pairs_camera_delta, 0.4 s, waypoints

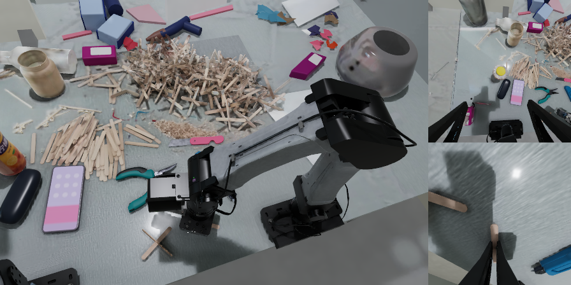R -39 184 694, -10 52 85, 23 -82 53, 9. L -459 -57 422, -23 5 97, 95 -21 24, 95. Camera 703, 11 -51 -85

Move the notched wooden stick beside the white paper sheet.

R: position x=+53 y=-71 z=-40 rotation rx=-0.8 ry=+7.3 rz=+11.8 grip=-9 | L: position x=+117 y=+56 z=+28 rotation rx=-10.4 ry=+6.1 rz=+13.7 grip=-21
